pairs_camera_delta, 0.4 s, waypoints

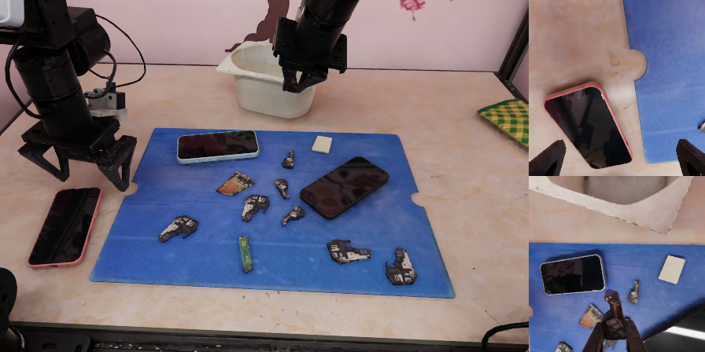R 46 -147 590, -23 43 87, 97 20 16, 17. L -256 1 550, 0 75 66, 97 16 -17, 92. Camera 445, 0 -74 -68

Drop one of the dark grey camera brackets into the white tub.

R: position x=-6 y=-74 z=+71 rotation rx=+12.9 ry=-3.3 rz=-2.0 grip=-17 | L: position x=+36 y=-29 z=+21 rotation rx=+0.4 ry=+13.7 rz=+11.8 grip=+1
